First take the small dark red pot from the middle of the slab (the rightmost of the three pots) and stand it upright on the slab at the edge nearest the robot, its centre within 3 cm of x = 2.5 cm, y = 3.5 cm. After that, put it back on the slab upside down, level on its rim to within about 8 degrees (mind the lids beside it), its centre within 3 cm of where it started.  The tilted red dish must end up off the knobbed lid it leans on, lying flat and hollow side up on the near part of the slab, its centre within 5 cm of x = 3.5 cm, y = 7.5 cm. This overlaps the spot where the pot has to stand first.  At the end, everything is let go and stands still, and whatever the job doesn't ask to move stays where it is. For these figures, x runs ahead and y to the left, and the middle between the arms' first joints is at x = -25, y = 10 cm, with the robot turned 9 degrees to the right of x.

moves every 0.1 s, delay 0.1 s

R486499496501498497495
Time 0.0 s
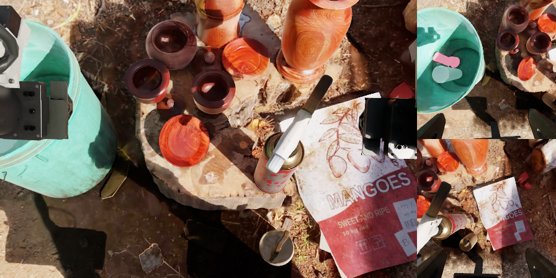C568 R560627306502588547600498498092 L442629310505587549600497495092

R472498492502497494494
R461494488504496492500
R476490489506501494500
R479490489506503494494
R475493490505503493494
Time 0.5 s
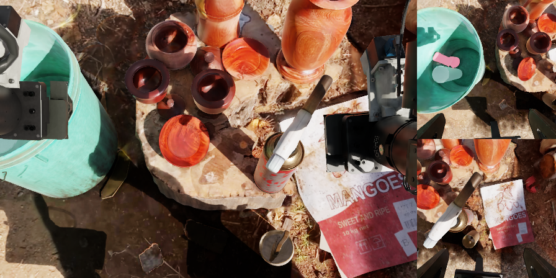C568 R546627302504587548599491508084 L442629310505587549600497495092

R466493489506501492500
R480494491505504494500
R483495490506506493493
R478496489506505492493
R470496488506503492500
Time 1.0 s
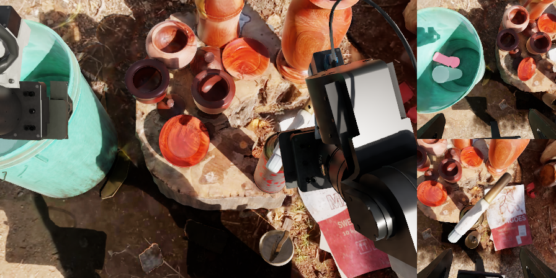C568 R531627297508585552597481516075 L442629310505587549600497495092

R483495494506505494500
R481498498507506494492
R475498497508504493492
R467501495509502492500
R479498499508504495500
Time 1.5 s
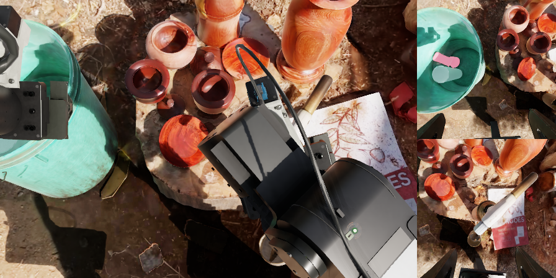C568 R517630292514582555593469521068 L442629310505587549600497495092

R479500500509504495492
R475502500509502494492
R466507498509500493500
R477504501508502495500
R480508503508502495492
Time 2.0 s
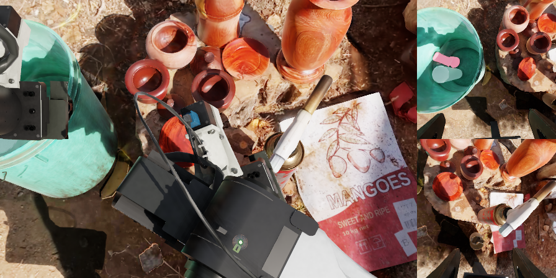C568 R506634290520578559589460523061 L442629310505587549600497495092

R479513506509500495492
R472521506508498493500
R479516505507499494500
R483518508507499494493
R484521512507499496493
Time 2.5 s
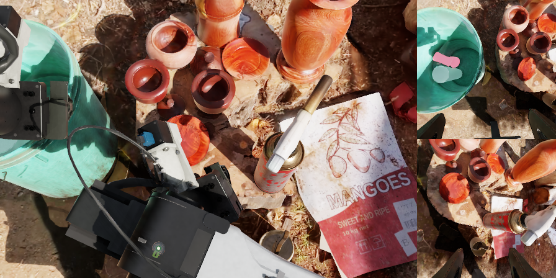C568 R497642291524573564585452523051 L442629310505587549600497495092

R481529514507498494500
R487522509505498493500
R489522509505497492493
R486524512506496493493
R484531515506495492500
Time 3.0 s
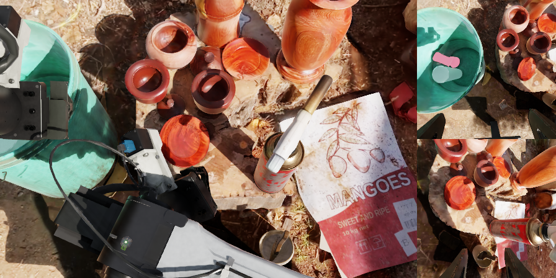C568 R490654295525569567582448522042 L442629310505587549600497495092

R490523511504496491500
R491522510504496491493
R487524513505496493493
R485532515505495491500
R492524511504496491500
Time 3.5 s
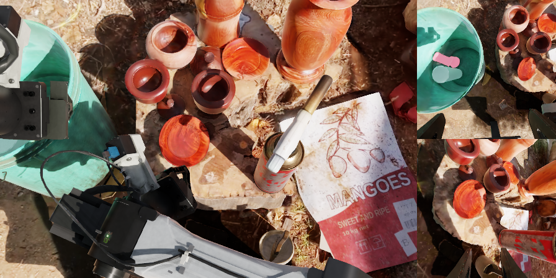C568 R483669299526565571578442524034 L442629310505587549600497495092

R493523511504497491495
R490524514505497493495
R488531516505497492500
R494525512504497491500
R496520511503498492500
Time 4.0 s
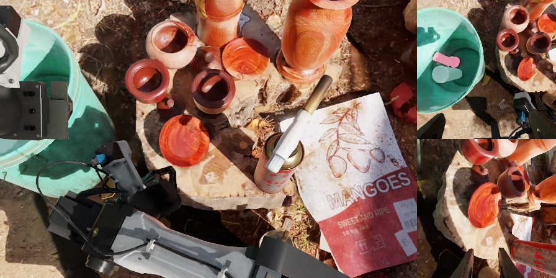C568 R478680303527562574573437526030 L442629310505587549600497495092

R496515511504498495500
R495515512504499496500
R498513511503500495500
R500511510503500495500
R499507511503500497500
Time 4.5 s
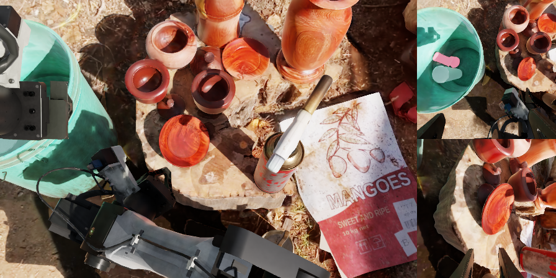C568 R476688304528560575569433528030 L442629310505587549600497495092

R499504511504500498500
R501504510503501497500
R501506510503501497500
R500506510503501497500
R500502510503501498500
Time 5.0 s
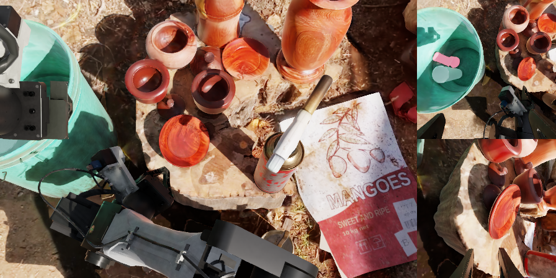C568 R475692306528560575568432529030 L442629310505587549600497495092

R501499509503501499500
R500497508504501500500
R500496508504501499500
R501496507503501499500
R501497507503501499500
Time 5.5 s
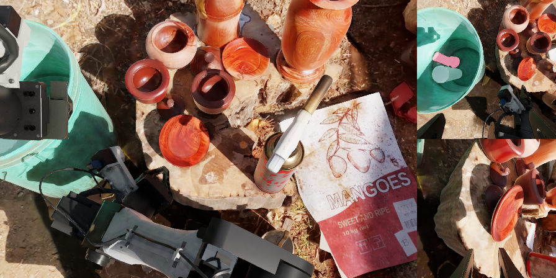C568 R474693306528559575568432529030 L442629310505587549600497495092

R501497507503501499500
R501497507503501499500
R501497507503501499500
R501497507503501499500
R501497506503501499500
R500498504
R499498502
R498498502
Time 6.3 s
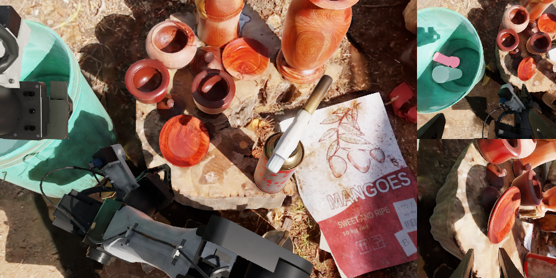C568 R475692308529557576567431527030 L442629310505587549600497495092

R498498502
R498498501
R498498501
R498498501
R498498501
R498498501
R498498501
R498499501
R500501509500498504500
R502502515499497507500
R509504511497497504500
R511504505495497500500
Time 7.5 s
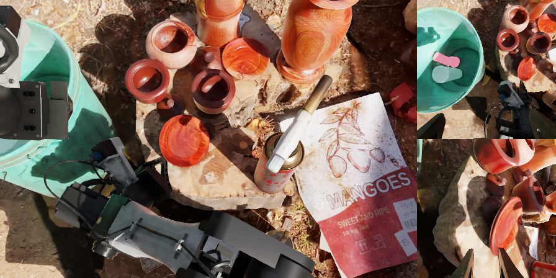C568 R475694313526557578570433525030 L442629310505587549600497495092

R504501503496496501500
R502500503497497502500
R505501503497498501500
R505502502497498501500
R504502500497498502500
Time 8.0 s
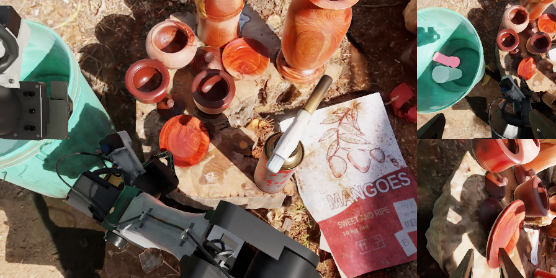C568 R476695316525557578570434526030 L442629310505587549600497495092

R504504500497498501500
R504504500497498501500
R504503499497498501500
R504504497497499501500
R503503496497499501492
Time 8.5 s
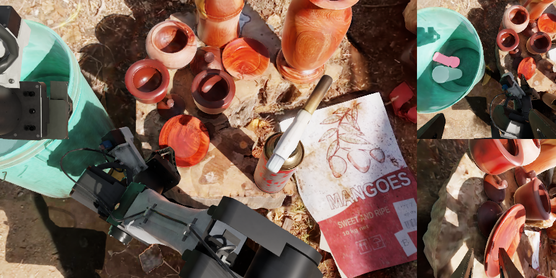C568 R476696317524557578570434526030 L442629310505587549600497495092

R502503495497499501492
R502503495497499501484
R502503496497499501486
R502503495497499501489
R502503495497499501493
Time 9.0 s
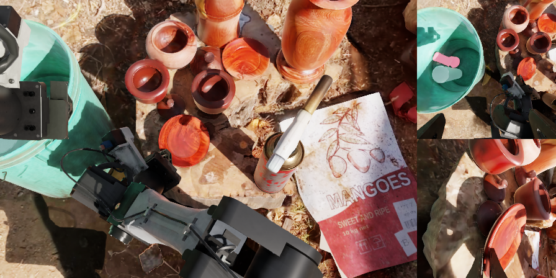C568 R476696318524557578570434526008 L442629310505587549600497495092

R502503495497499501494
R502503495496499501495
R502503495496499501495
R501503495496498502494
R501503495496499502494
R502503495496499501494
R501503495496498501494
R501503495496498501494
R501503495496499501494
R501503495496499502494
R501503495496499502494
R501503495496498502494
R501503495496498502494
R502503495496499501494
R502503495496499501494
R501503495496498502494
R503496494496498502494 L509508509499501500494
R505488492496498501494 L519516517498502500494
R506485491496499502494 L520519520498502501500
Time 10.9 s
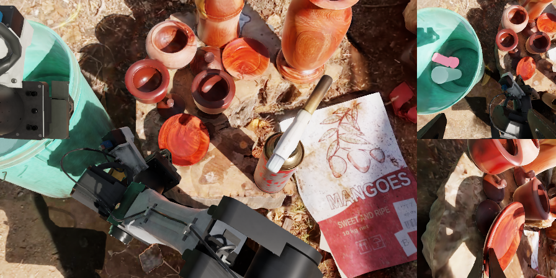C568 R477696317525557578569433527007 L445630313507587548600497492087

R507481487497496501494 L520521521497500501493
R508478483498493500494 L521520522497499501493
R508480482498492499494 L519518520
R509485476498489497494 L519520521497499501493
R509491468497485494494 L520521522498499502493
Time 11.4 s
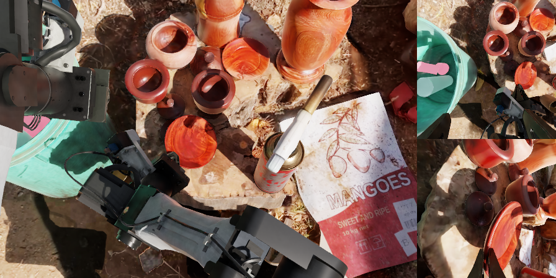C568 R482691314524558578566432531007 L455639321509589544599497488077

R507494468497484494494 L519519521498500502500
R506494468497483494494 L520521520498499501493
R508494467497482493494 L521520523498500501493
R508495469497484493494 L519519520
R507495468497483493494 L520520522498500502493
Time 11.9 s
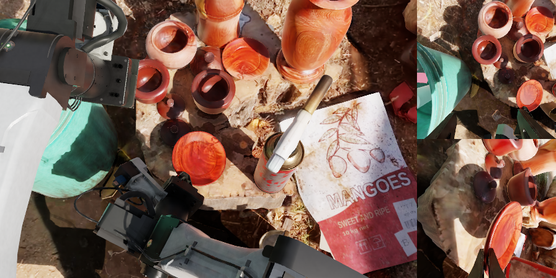C568 R487690302515558580551426544007 L464648329509591540599497484067

R508496467497482493494 L522517525499500502493
R508497470497483494494 L521515523
R508497469496483494494 L522512527501500501493
R509499467496483493494 L524508529502500500493
R508499469496484493494 L522505528503500500500
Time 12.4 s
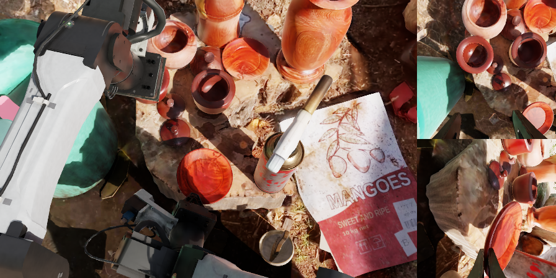C568 R492689291506559580533423554007 L473658337509594534598498480054

R510500468496483492495 L523509528502501500494
R512501467496483492494 L525510530502501501494
R511502469496484493494 L524508529
R511502469496484493494 L524512527502501500492
R513503467496483492494 L524514527502501500492
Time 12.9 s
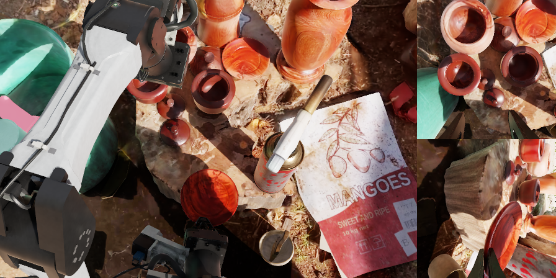C568 R496689280498561579513422561007 L482667345509595530597498477045

R512503469496485493494 L522511525
R511503472496486494495 L520515517501502500500
R510503475496488495495 L516515512501502500500
R510504477497489495495 L514513511501502500500
R507504484497492497495 L511508509
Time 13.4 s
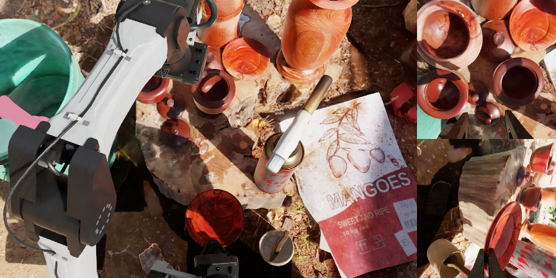C568 R501689271491563577496422563007 L488675349509596528596498474041

R506505488497495499495 L510508506501502500500
R506504491497496500495 L509506506502502500500
R506504491497496499495 L508508504
R506504491497496499495 L507511502500502500500
R505505491497496499495 L506514499
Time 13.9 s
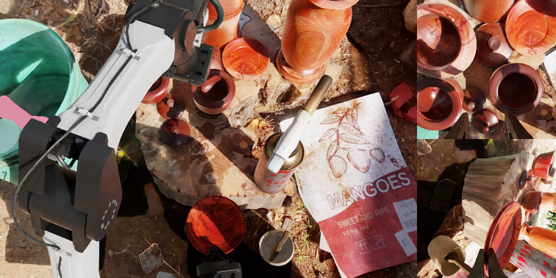C568 R502689269489564576491423563006 L490678351510595528596498472041

R505505492497497499495 L505515499498502501500
R506505492497497499495 L506515499498503501500
R506504492498497499495 L506514499499503501500
R505504492498497500495 L505511499
R505504494498498500495 L504508499
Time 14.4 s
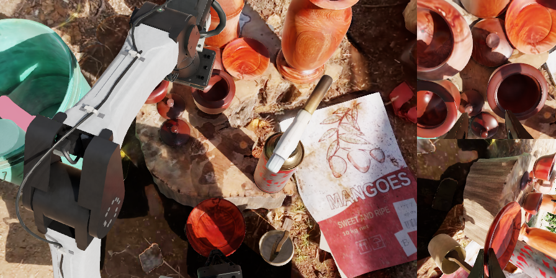C568 R502689268488564576488423563006 L491681350510596527596498471041

R505504495 L504505500
R505504495 L504505500
R505504495 L504505501
R505504495 L504505500
R505504495 L504504500
R505504495 L504504501
R504503496 L504505501
R502502497 L504504501
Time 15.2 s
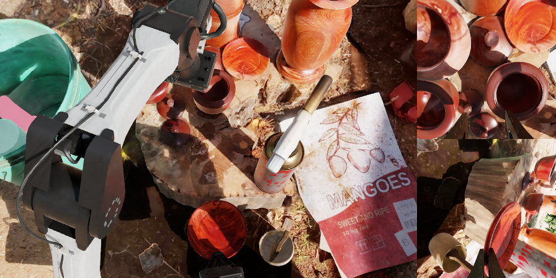C568 R503689267487564575487424563006 L491682350510596527596498471041

R501502498 L504504501
R501502499 L504504501
L504504501
L504504501
L503504501
L502502501
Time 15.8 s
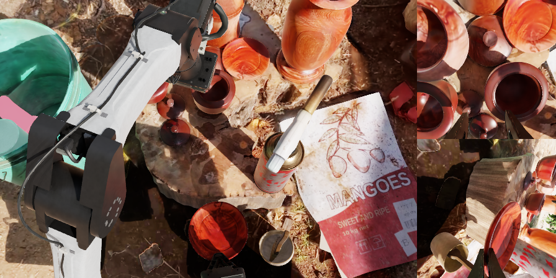C568 R503690266487565575487424564006 L492682350510596526595498470041

hold
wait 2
L502511502
L504519504
L503524501
L501524500
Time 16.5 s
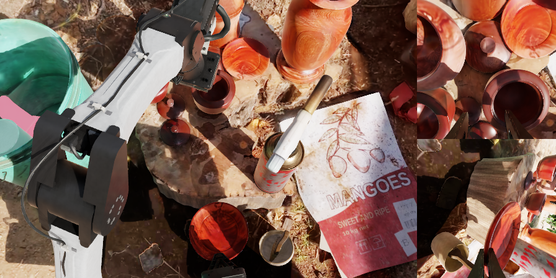C568 R503690266487565575487424564006 L493687352511595528595498469041

L500519501
L500514502
L499512501
L499511500
L499509500
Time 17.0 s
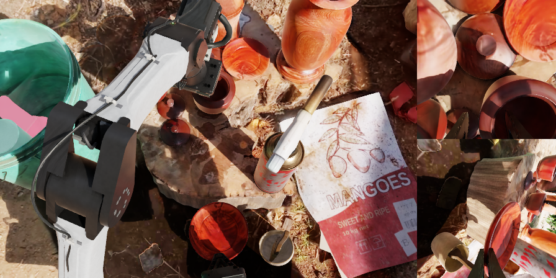C568 R503690266487565575487424564006 L494692353511596527595498469041

L499509500
L499509501
L499509500
L498507499
L498505499
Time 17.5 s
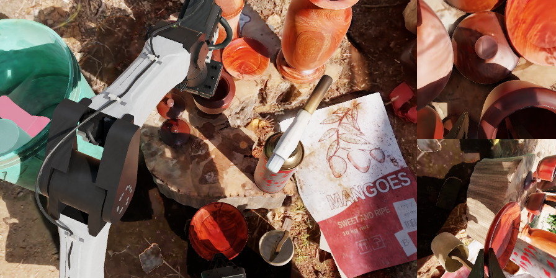C568 R503690266487565575487424564006 L494695353510596527595498469041

L498503499499499500492
L498503499499499500492
L498502499499499500484
L498502499499499500484
L498502499499499500484
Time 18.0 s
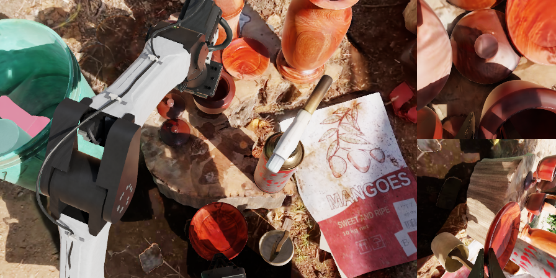C568 R503690266487565575487424564006 L494695353510596527595498469024

L498502499499499500487
L498502499499499500492
L498502499499499500492
L498502499499499500492
L498502500
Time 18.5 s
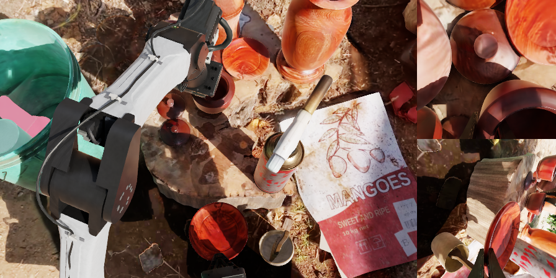C568 R503690266487565575487424564006 L494695353511596527595498469020

L498502500
L499502499
L499502499
L499502499
L498502500
L498502500
L499502499
L499502499
L499502499
L499502499
L499502499
L499490499
L499478499
L501468495
L504459496504500499490
L508459487507501497490
L511459477509502496490
L510462474509502496490
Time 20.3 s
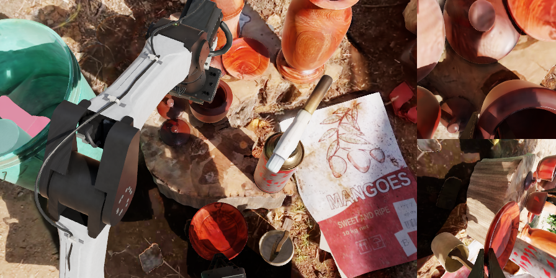C568 R503690266487565575487424564006 L493693346508598519595499468020

L509467471508501497490
L508474469507501497490
L506477472506500498490
L507477471506500497490
L507476470507500497490
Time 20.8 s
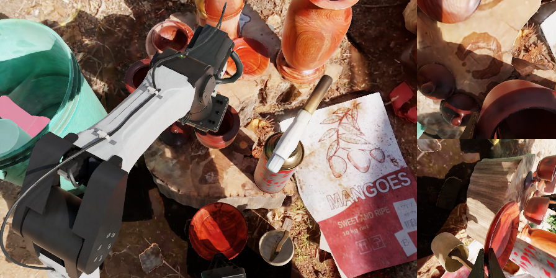C568 R503690266487565575487424564006 L496690330509598520593499463020

L505477472507499497490
L507479472507500497490
L507483470507499497490
L505485474506499497490
L504495486506498497490
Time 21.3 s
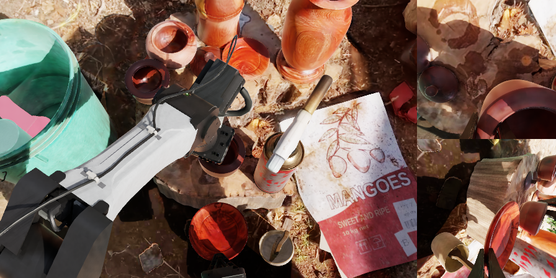C568 R503690266487565575487424564006 L498690314510598520591499459020

L503505497507497496490
L501507500505497497490
L499505500504498498490
L501500504504498498490
L502500504504498498490
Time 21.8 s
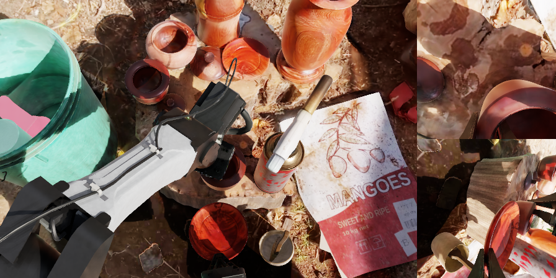C568 R503690266487565575487424564006 L499695313511597523592499460020

L500500502503498499490
hold
L499499500501498500521
L499499500501498500521
L499499500502498500514
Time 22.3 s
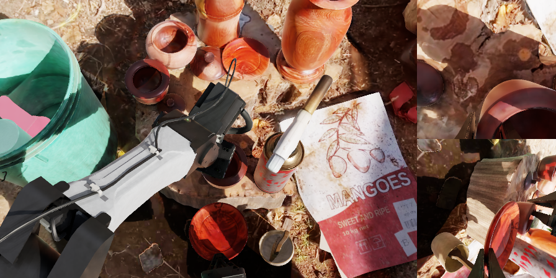C568 R503690266487565575487424564006 L499695314513596524592498460033

hold
L499498500
L500496501
L499484499
L497472496
